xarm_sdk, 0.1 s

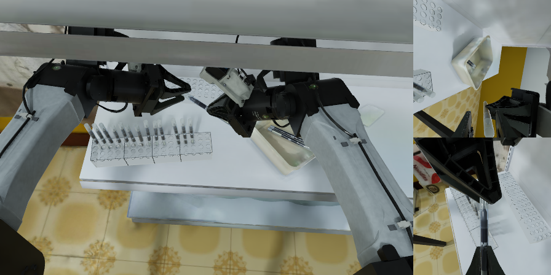R 437 -12 220, 24 77 -58, 94 -33 -5, 8. L 465 53 234, 30 -83 -47, 11 -46 88, 29. Camera 120 -18 711, 46 3 -89, 6 -100 0
right.set_servo_cartesian([437.5, -12.1, 220.1, -175.4, -54.1, 67.0])
right.set_gripper_position(77)
left.set_servo_cartesian([465.5, 52.8, 234.1, 118.1, -2.4, 18.5])
left.set_gripper_position(266)

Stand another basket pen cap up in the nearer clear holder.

right.set_servo_cartesian([437.5, -12.1, 220.3, -175.4, -54.1, 67.0])
right.set_gripper_position(12)
left.set_servo_cartesian([461.1, 51.8, 239.0, 118.2, -2.9, 18.6])
left.set_gripper_position(254)
